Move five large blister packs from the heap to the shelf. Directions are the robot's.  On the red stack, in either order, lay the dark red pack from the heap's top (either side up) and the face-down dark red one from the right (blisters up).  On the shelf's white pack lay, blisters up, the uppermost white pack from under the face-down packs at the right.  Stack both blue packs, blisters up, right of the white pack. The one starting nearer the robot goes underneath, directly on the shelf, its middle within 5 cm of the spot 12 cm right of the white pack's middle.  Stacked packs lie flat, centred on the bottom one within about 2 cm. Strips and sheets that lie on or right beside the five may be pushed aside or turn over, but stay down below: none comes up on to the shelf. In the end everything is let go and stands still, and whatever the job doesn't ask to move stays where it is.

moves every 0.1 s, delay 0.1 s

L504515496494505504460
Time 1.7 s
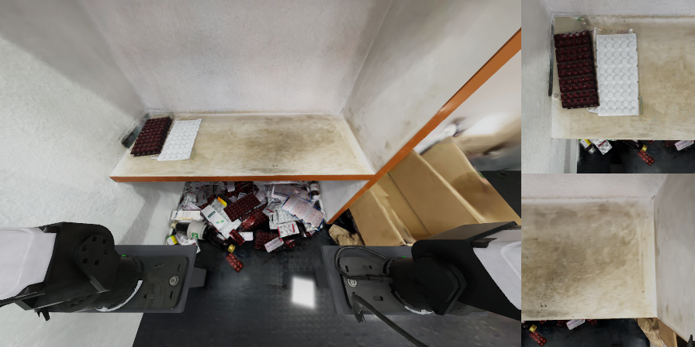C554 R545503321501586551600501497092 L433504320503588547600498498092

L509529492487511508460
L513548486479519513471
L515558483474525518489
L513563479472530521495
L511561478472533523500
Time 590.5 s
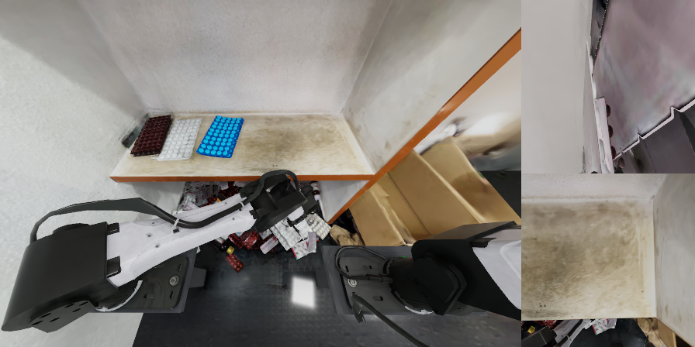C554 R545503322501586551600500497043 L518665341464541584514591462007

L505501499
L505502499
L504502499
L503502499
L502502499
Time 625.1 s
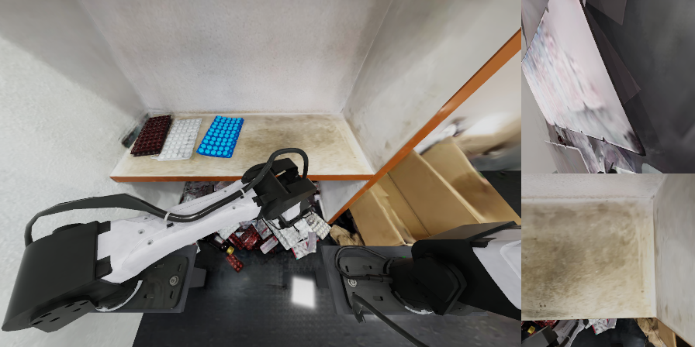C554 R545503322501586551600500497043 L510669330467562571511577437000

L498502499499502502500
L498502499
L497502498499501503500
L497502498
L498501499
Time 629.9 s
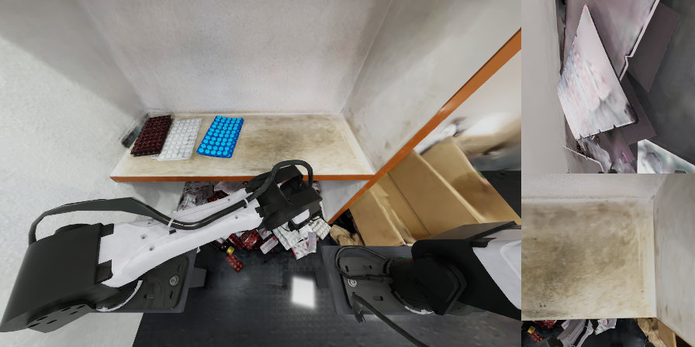C554 R545503322501586551600500497043 L519665332469554578514584447000

L511482507503498495500
L511483507503499496500
L511483507503499496500
L510484506502499496500
L509488505502499497500
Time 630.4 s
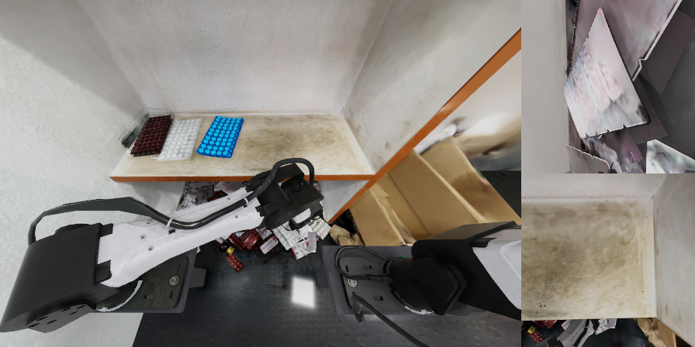C554 R545503322501586551600500497043 L520663332469553579515585449000

L505494503
hold
hold
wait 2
L500501500500500500540
L500501500500500500540
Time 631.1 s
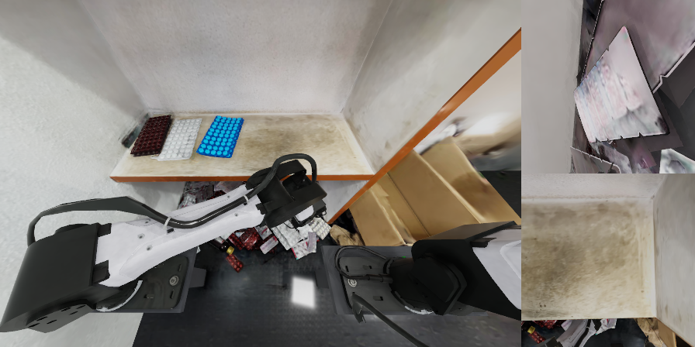C554 R545503322501586551600500497043 L522660334469552579518585451008

L500502500500500500535
L500502500500500500513
L499502500500500500506
L497503499
L496503498
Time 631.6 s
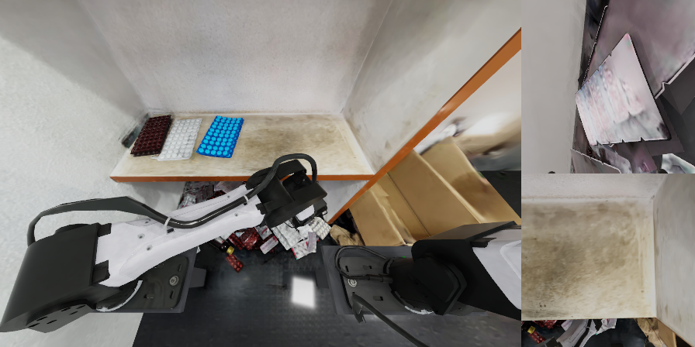C554 R545503322501586551600500497043 L523659334470552580519585451051

L496503498
L498506500500500500500
L501509502501500499500
L501512502
L497516501501500500500
L492517499
L491517498
L492515499
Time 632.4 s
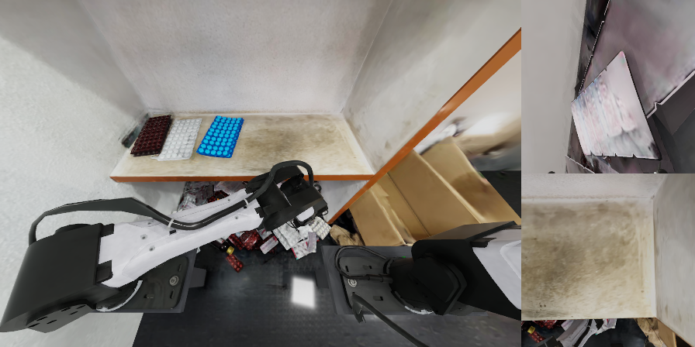C554 R545503322501586551600500497043 L525662335471552581521586453051

L493514500
L492514500
L492515499499500503500
L491513499499500503500
L492510499499501503500
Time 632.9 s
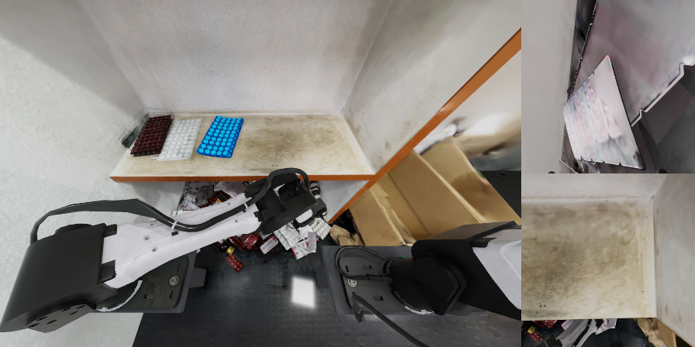C554 R545503322501586551600500497043 L526665335472551581522586453051

L492508499499501503500
L492507499499501503500
L492507498
L492507498
L491507497499500503500
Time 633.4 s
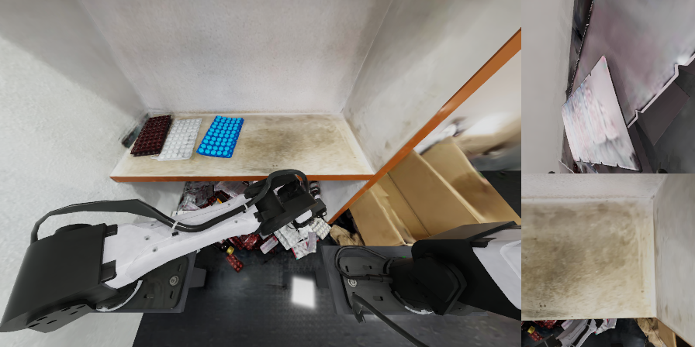C554 R545503322501586551600500497043 L526665336472551581521586453051

L492507498
L494505498
L497502500
hold
hold
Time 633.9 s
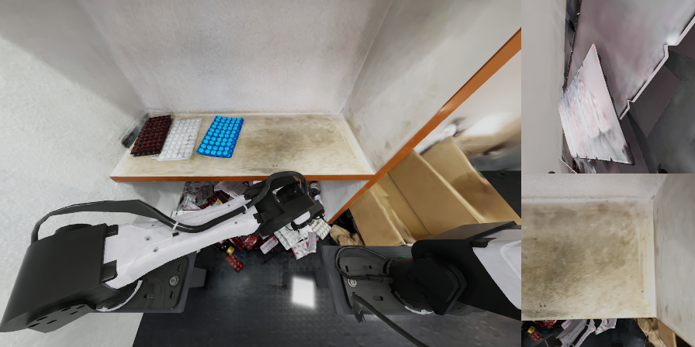C554 R545503322501586551600500497043 L524667335471551581519586453051

L499501503
L498501505501500500500
L498501507502500501500
L497501508503500501500
L498501509503500501500
L497502509503500501500
L497502509
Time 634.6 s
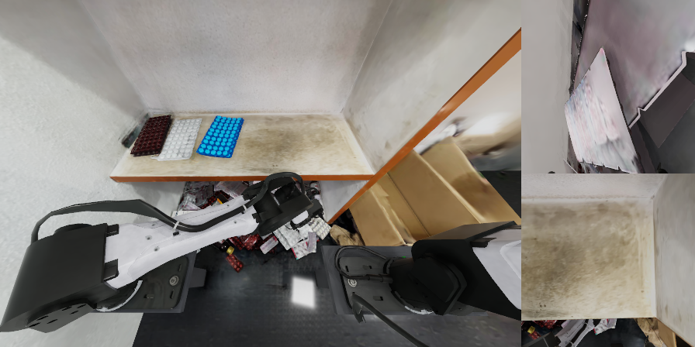C554 R545503322501586551600500497043 L523666337471547583518588456051

L496502508502500501500
L496502507502500500500
L496502507502500500500
L495503507502500501500
L494503507502499502500
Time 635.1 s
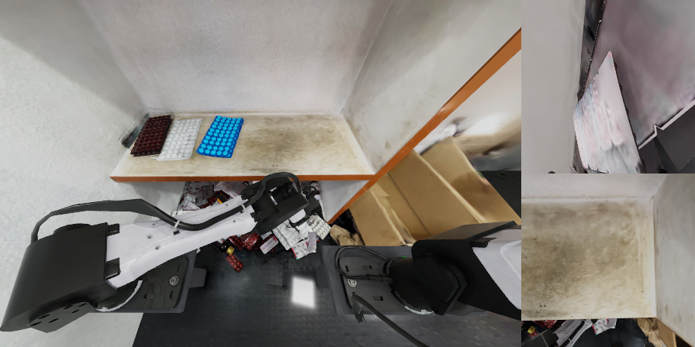C554 R545503322501586551600500497043 L523666340471544585517590459051

L495503505
L495504503
L496505501
L496505500
L496505500
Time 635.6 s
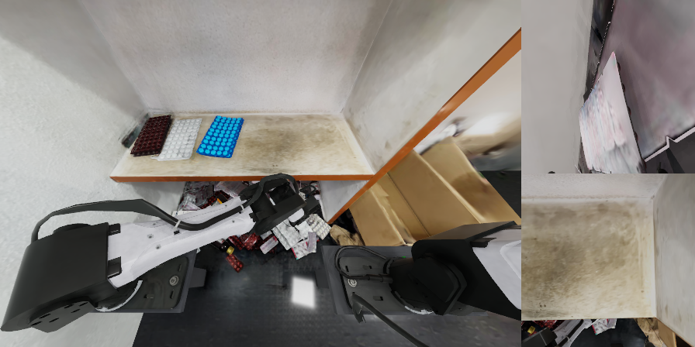C554 R545503322501586551600500497043 L522666342470541586516591462051

L496505500
L496505500
L497505500
L497504499
L498504498
L498504498
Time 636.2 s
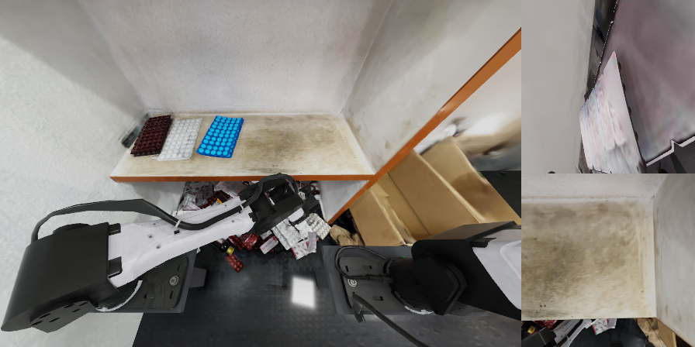C554 R545503322501586551600500497043 L522666342469541586516591462051

L498504498
L498504498
L498503498500501500495
L498502498501501500495
L499498499502501502494
L500495499503501504494
L500492500505501504494
L502488500506500505494
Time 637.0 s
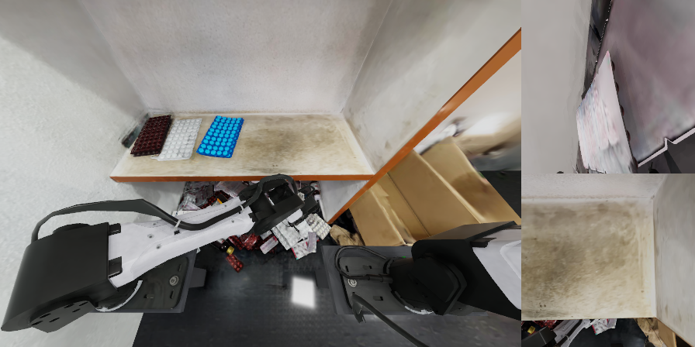C554 R545503322501586551600500497043 L522667342470541586517591463041

L502486500507500506494
L504483501508500505494
L507483501507500503494
L507484501506500503494
L507485501505500502494
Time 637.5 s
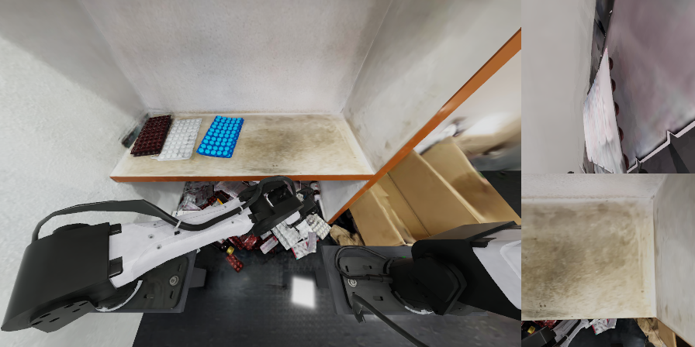C554 R545503322501586551600500497043 L520666342469537588513593465030

L507485501505500502494
L508485500505500502494
L508485501505500502494
L507486502504499501494
L508487502503499500494
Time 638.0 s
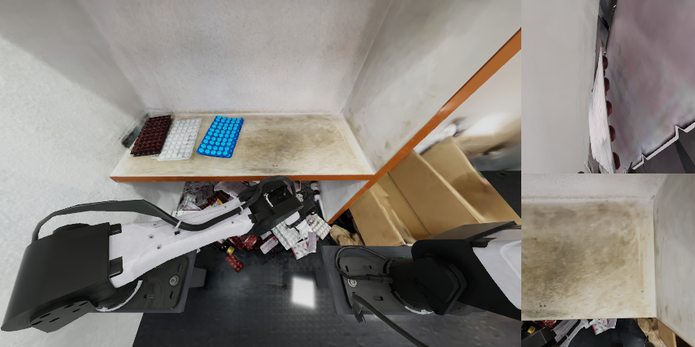C554 R545503322501586551600500497043 L519666342468535588511594467019

L509489502503500499494
L511490502503500497494
L510491503502500497495
L509492504501500498495
L508493504501500497495
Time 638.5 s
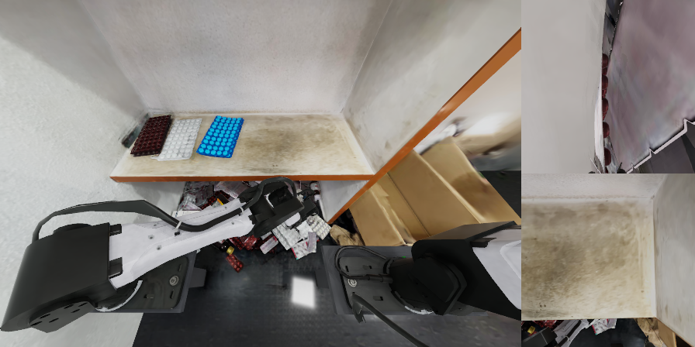C554 R545503322501586551600500497043 L519665341467532589509595469007

L508492505501500497495
L508493504501500497500
L508494504
L507494504
L506495503500500498507
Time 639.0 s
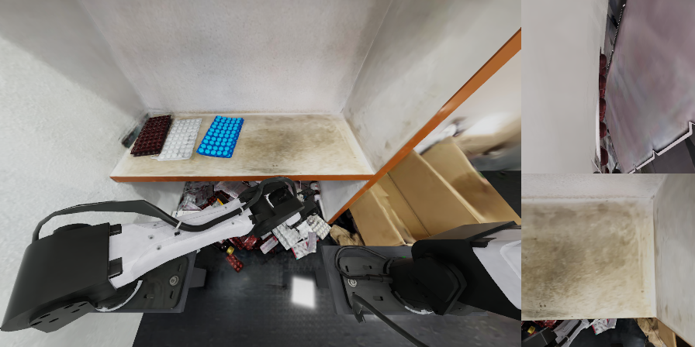C554 R545503322501586551600500497043 L520664342467532589510595469004

L504497502
L503499501
hold
L499502499
L498503499
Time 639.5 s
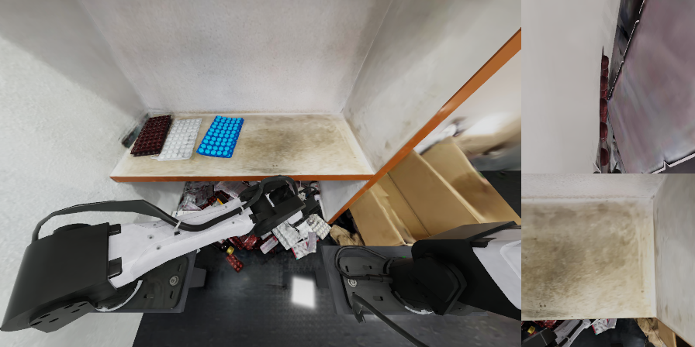C554 R545503322501586551600500497043 L522662343468532589512595470004

L498502499
L498503499
L498503499
L498502499
L498502499
L498502499
L499497496500502501500
L500492493500503503500
L500489490500504504500
L502487488500504505500
L501487487500504505500
L500488486500504504500
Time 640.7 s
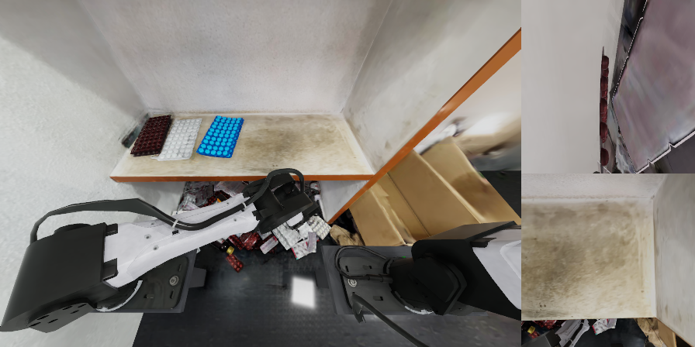C554 R545503322501586551600500497043 L522659340471533590510595469004

L498489485500504504500
L497490485500505503500
L497490485499505503500
L496491485499505504500
L497491485499504503500
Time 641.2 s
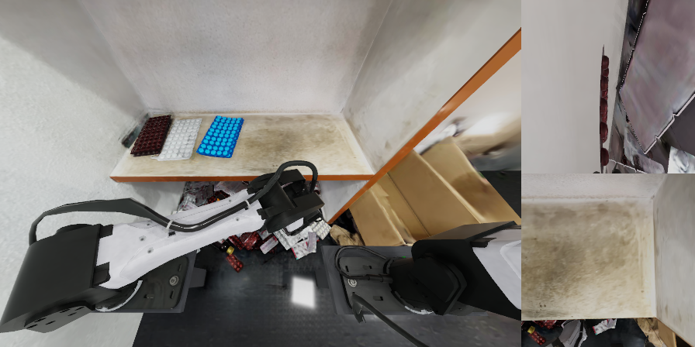C554 R545503322501586551600500497043 L522655334477533591507594468004

L496491485499504503500
L496491485499504502500
L496491485499504502500
L495492485499505502500
L495492485499505501500
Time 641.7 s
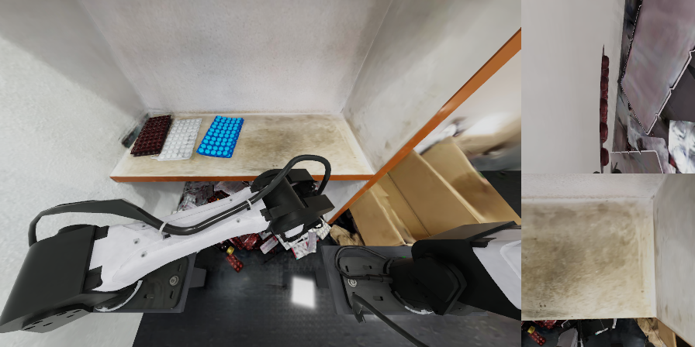C554 R545503322501586551600500497043 L521651328482535592504594465004

L494493485499504502500
L495494487499504503500
L497495489500503501500
L497496494
L496497494500502501500
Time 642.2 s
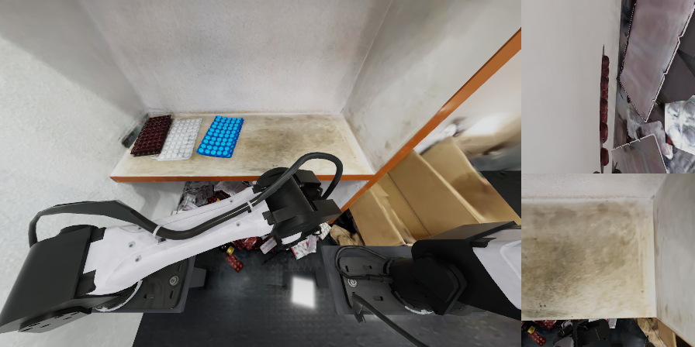C554 R545503322501586551600500497043 L519649323487537592502593463004

L496496493
L496495492500502502500
L497495492
L497496494
L497497497
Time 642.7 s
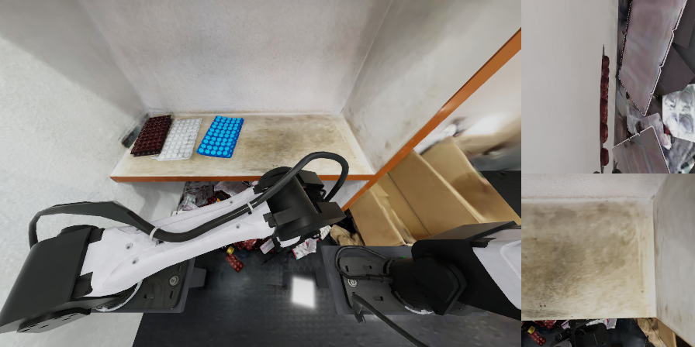C554 R545503322501586551600500497043 L518648320489538592500592462004

L497498498
L497499499
L497499499
L497499499
L497499499
L498499499
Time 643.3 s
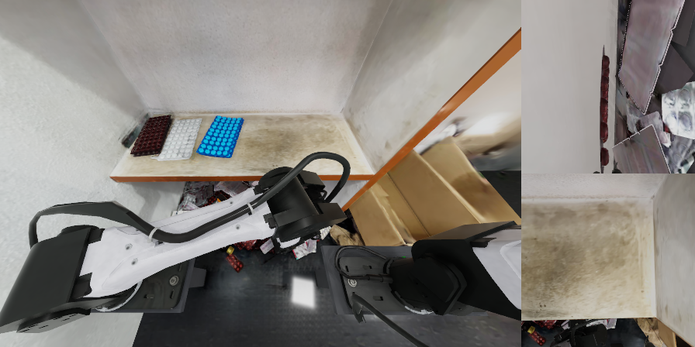C554 R545503322501586551600500497043 L518648320489538592500592462004

L498498500
L498498500
L498499501
hold
hold
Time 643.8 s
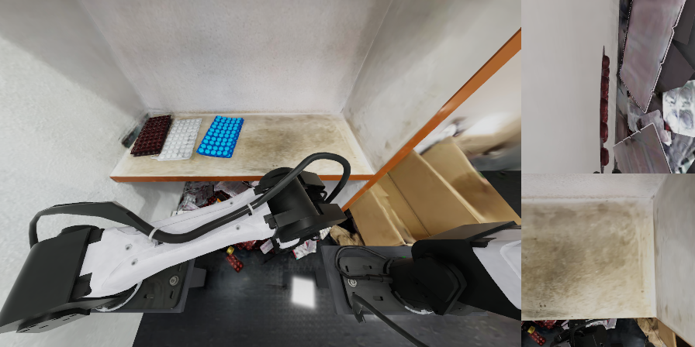C554 R545503322501586551600500497043 L518648320489537592500593462004

hold
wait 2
L497487505497502496505
L495474509495504492500
L494467506487510491500
L495468504481516492500
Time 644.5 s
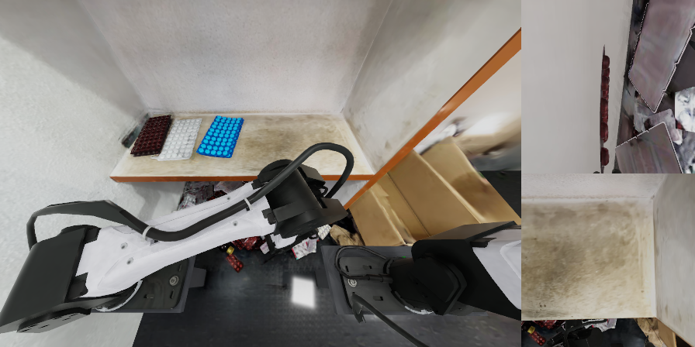C554 R545503322501586551600500497043 L516641320493539592507592462004

L495475493477522495500
L496483484476527498500
L496488475475530501500
L497489471475532501500
L499488466476532500500
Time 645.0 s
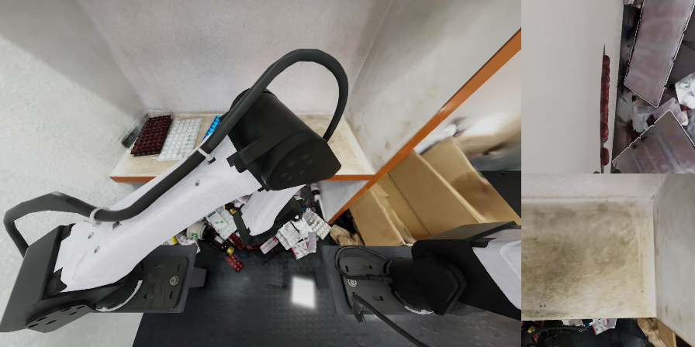C554 R545503322501586551600500497043 L510627317516559579503580440004

L499487461476532500500
L498488454475532500500
L497487450474531499500
L498485446472528497500
L499481443470525496500
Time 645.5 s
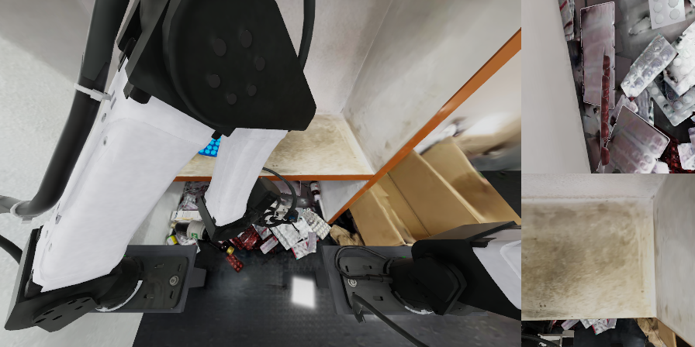C554 R545503322501586551600500497043 L505619304535579550479558422004

L506474447469519495500
L511468454469513494500
L516459464471506493500
L519454472473501493500
L525447481477497493500
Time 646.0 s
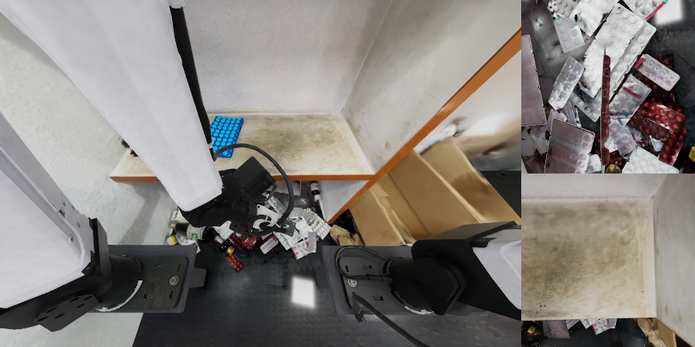C554 R545503322501586551600500497043 L501607285535593511464524410004

L527443486479495493500
L525441488482494493500
L523440489484494492500
L520440491487493492500
L519440492488493492500
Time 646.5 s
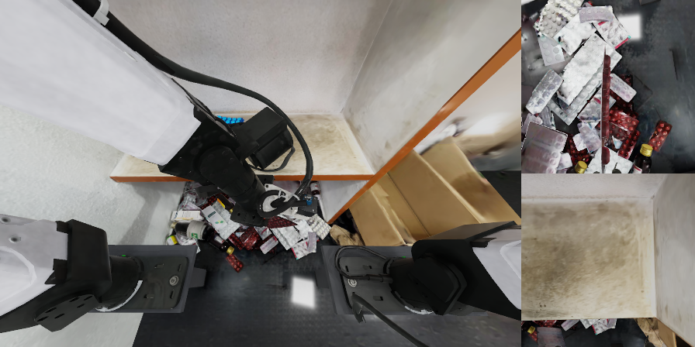C554 R545503322501586551600500497043 L505585281534594494472504404004

L518439494491494491500
L517439495492494490500
L515438496494495489500
L514438497496495489500
L512440501498495488500
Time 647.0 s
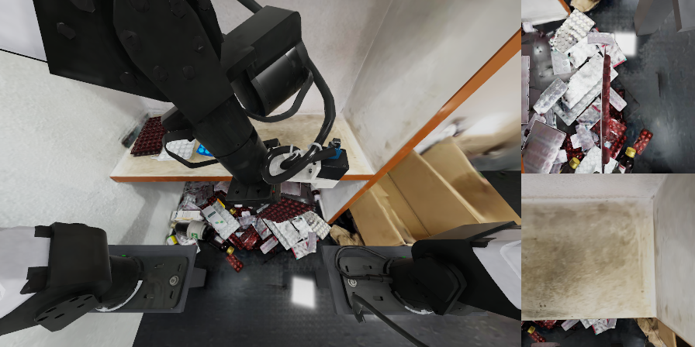C554 R545503322501586551600500497043 L508562281541591493482501402004

L510443503500495488500
L508451505501496489500
L506457506502496491500
L504464509503496492500
L502468512505496493500
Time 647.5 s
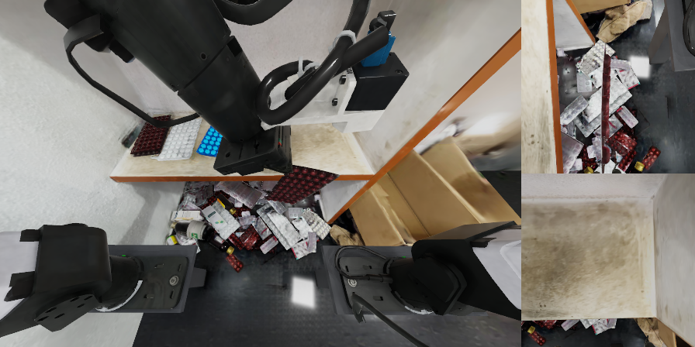C554 R545503322501586551600500497043 L510543283552585502488509401004

L500471515506496494500
L499473517507496495500
L499475519508495496500
L498477521509496497500
L497479524511495498500
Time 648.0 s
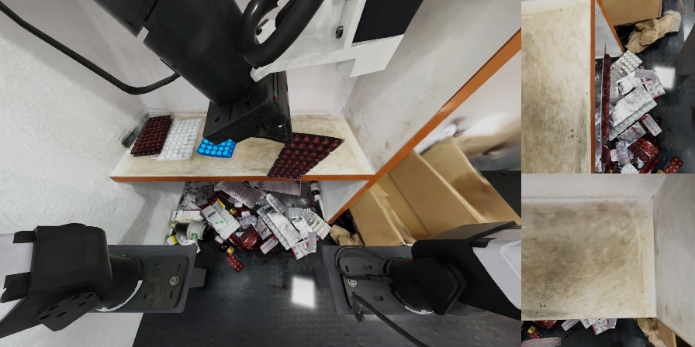C554 R545503322501586551600500497043 L509534289556581515496520402004

L496481526512495499500
L496483529513494500500
L494484531513494501500
L491486537514491502500
L488488542516489504500
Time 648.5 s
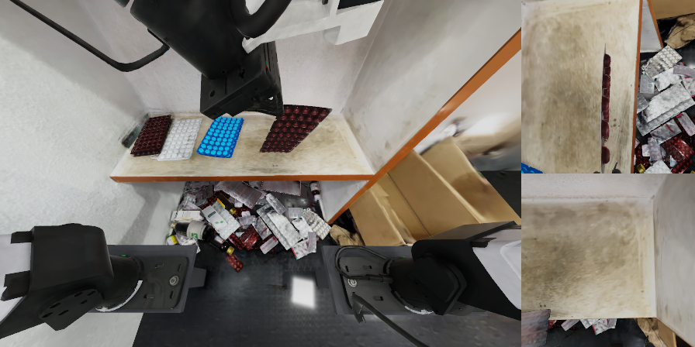C554 R545503322501586551600500497043 L506530298553578532506535406004

L484491548517486505500
L480497552517483508500
L477505550514482509500
L476513545510482510500
L481516529505488508500
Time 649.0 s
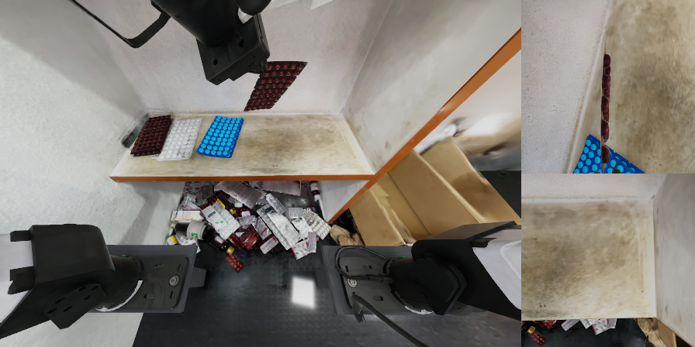C554 R545503322501586551600500497043 L500524317541567561523557421004

L489515515501494506500
L495513506498498505500
L499511504498500503500
L500511503497501503500
L501511503497501503500
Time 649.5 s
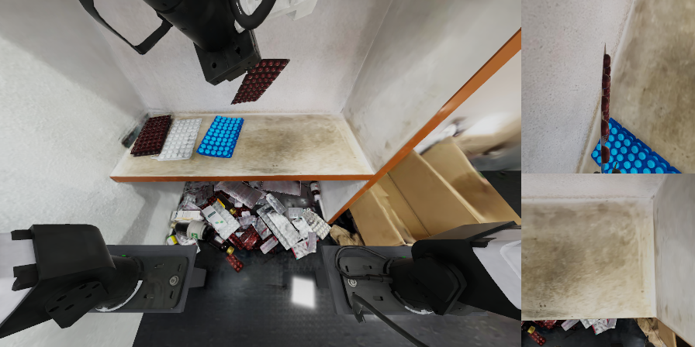C554 R545503322501586551600500497043 L496525322533566568528562427004

L502510502497501502500
L502506500
L501502499
L501501499
hold
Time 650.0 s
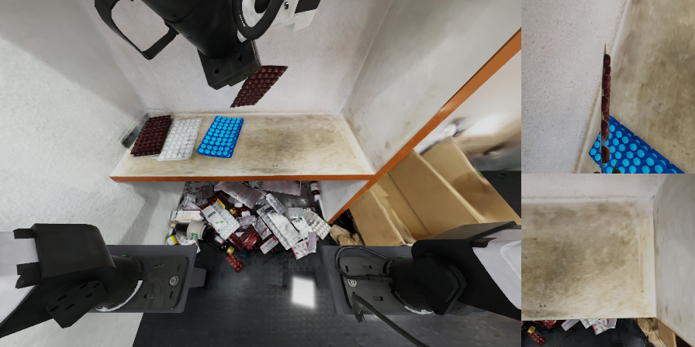C554 R545503322501586551600500497043 L496528323531568567526561426004

hold
hold
hold
hold
hold
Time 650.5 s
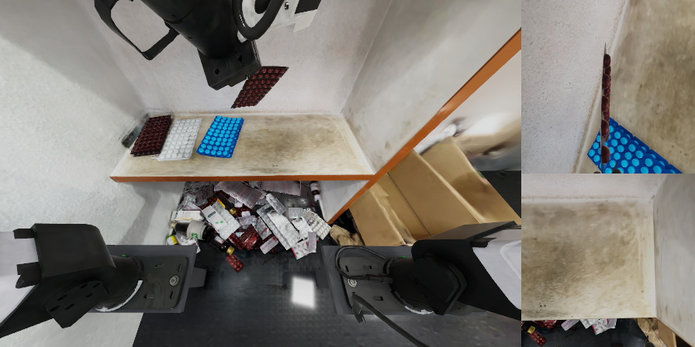C554 R545503322501586551600500497043 L496528323531568566526561425004

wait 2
L485495501499495505500
L470489501498490509500
L462478505498477500500
L460468511500465489500
L463470511500458479500
L467471510502455472500
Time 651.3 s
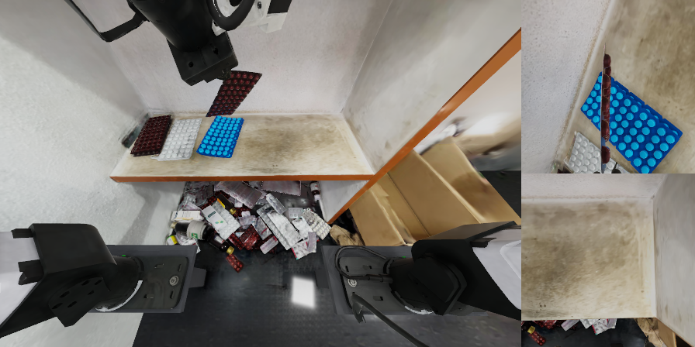C554 R545503322501586551600500497043 L484528322514577563539554425004

L473473509504454468500
L475473508505454465500
L477474508507454463500
L478475508508455463500
L480477507509455462500
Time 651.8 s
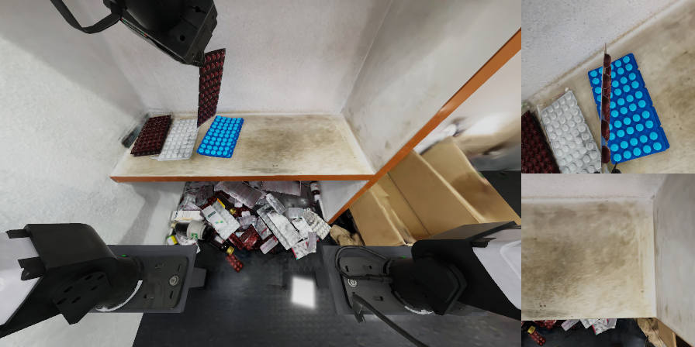C554 R545503322501586551600500497043 L475524324505574567586531460004

L480480508510456462500
L480483508511456461500
L479488507511456462500
L478497506510456463500
L477503506510456463500
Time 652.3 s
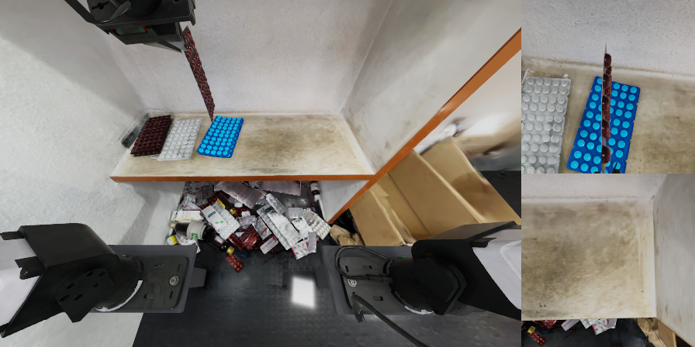C554 R545503322501586551600500497043 L469520328500567574599489511004

L476506506511456464500
L474507505513456464500
L472509505515455466500
L470512504517455467500
L466515504520454469500
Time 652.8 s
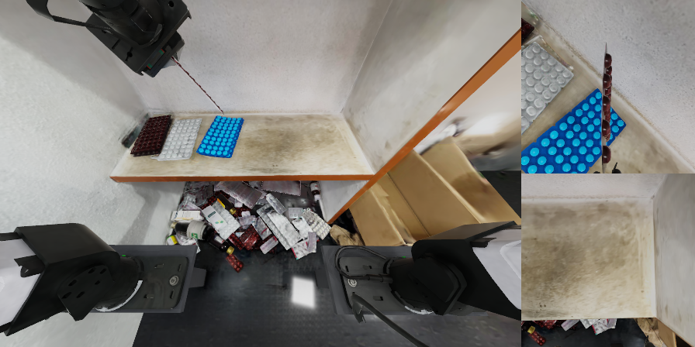C554 R545503322501586551600500497043 L462526331488561578567447552004

L463518503522454472500
L457523500525453477500
L452527498528453482500
L447532493529454491500
L444533487530455498500
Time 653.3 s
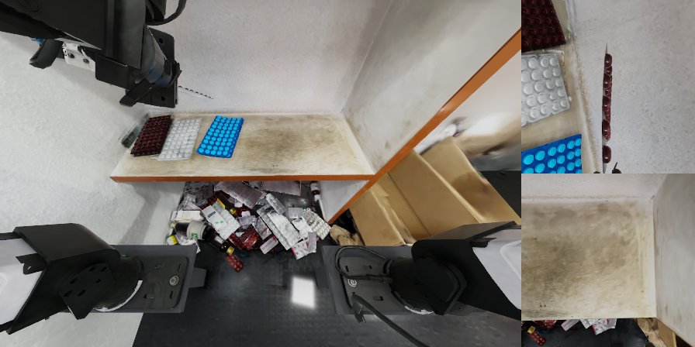C554 R545503322501586551600500497043 L450536334462545581514417553004

L446529479527459505500
L449525473523463510500
L460520474517471510500
L469519477510477509500
L480516484506484506500
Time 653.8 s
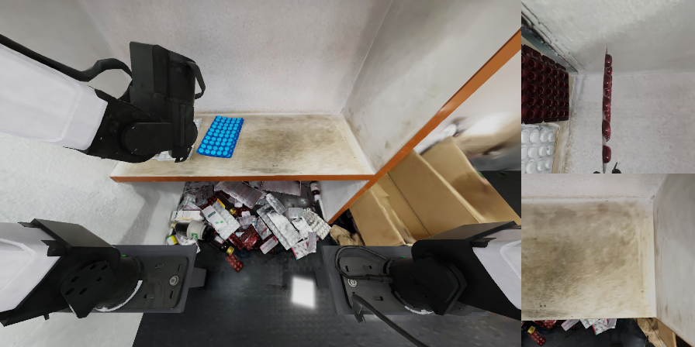C554 R545503322501586551600500497043 L434549331430519569498403525004

L487515490504490503500
L491514493504493502500
L493514494503495501500
L493514493501495501500
L493512493501496501500
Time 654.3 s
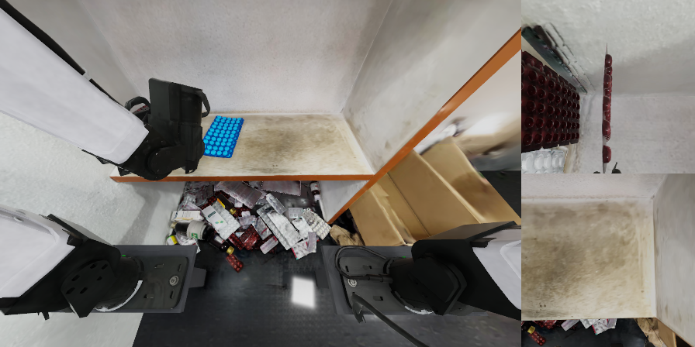C554 R545503322501586551600500497043 L431556330424515564498402520004

L494510494503496500500
L494510494502496501500
L494510493501497501500
L494509493501497501500
L494509493501497501500
